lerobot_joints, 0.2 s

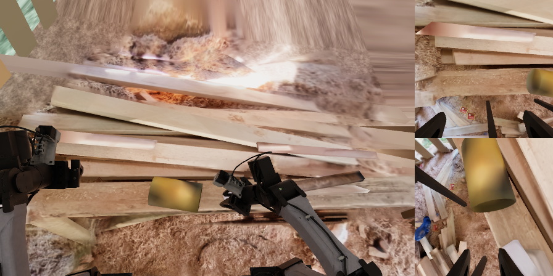R joints 21 75 56 -47 -33 -36, 234 -107 154, 11 63 -77, 91 -37 -18, 35. L joints 12 76 99 -83 7 11, 279 341 315, 49 -1 -87, -2 -100 0, 92. Camera 8 5 979, 48 -7 -88, -4 -100 6
{"right_j1.pos": 21.0, "right_j2.pos": 74.9, "right_j3.pos": 55.9, "right_j4.pos": -47.4, "right_j5.pos": -32.6, "right_j6.pos": -36.2, "right_grip.pos": 38, "left_j1.pos": 11.7, "left_j2.pos": 76.3, "left_j3.pos": 99.1, "left_j4.pos": -83.4, "left_j5.pos": 6.9, "left_j6.pos": 11.1, "left_grip.pos": 100}

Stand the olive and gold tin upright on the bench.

{"right_j1.pos": 24.8, "right_j2.pos": 77.7, "right_j3.pos": 52.3, "right_j4.pos": -40.1, "right_j5.pos": -36.7, "right_j6.pos": -38.8, "right_grip.pos": 37, "left_j1.pos": 11.7, "left_j2.pos": 76.3, "left_j3.pos": 99.1, "left_j4.pos": -83.4, "left_j5.pos": 6.9, "left_j6.pos": 11.1, "left_grip.pos": 100}
